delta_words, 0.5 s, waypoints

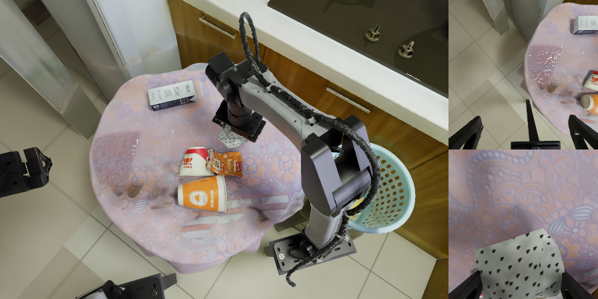R 37 716 310, 1 100 -1, 88 -1 -48, 78. L -367 506 144, -11 89 43, 97 0 25, 93. Camera 806, 0 94 34, 100 0 0

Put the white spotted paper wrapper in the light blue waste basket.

R right 189 up 22 near 40 tipaway 15 ccw 11 tipright 4 close 3 L right 0
